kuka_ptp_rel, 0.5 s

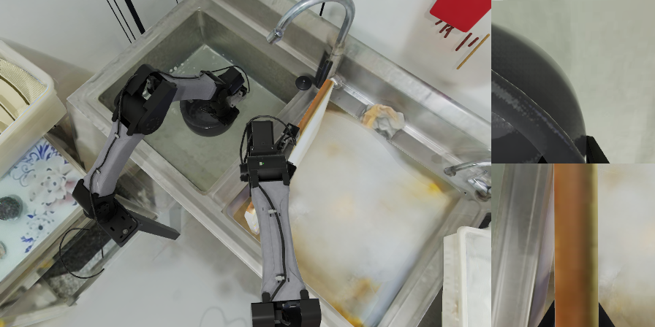R joints 45 126 114 -60 20 30, 391 7 185, 44 -3 -90, 17 -98 11, 25. L joints 0 147 101 -37 5 -3, 484 293 -46, 12 -7 -99, 2 -100 8, 23. Camera 165 -77 901, 24 21 -95, 66 -75 0

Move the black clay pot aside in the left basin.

R: PTP_REL {A1 2.97, A2 6.81, A3 9.96, A4 -6.89, A5 2.46, A6 7.19}
R: GRIP(0.0)
L: GRIP(0.0)
